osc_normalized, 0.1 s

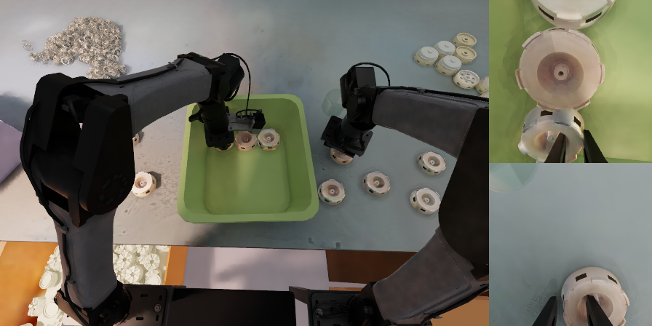R 387 -255 25, 22 -12 -97, -46 -89 0, 30. L 386 55 28, 0 -7 -100, -98 -19 1, 19. Camera 63 -16 578, 43 2 -90, 3 -100 -1

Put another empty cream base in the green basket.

[-0.005, 0.000, 0.001, 0.000, 0.000, 0.000, 0.79, 0.007, -0.001, 0.000, -0.001, -0.013, 0.000, 0.27]
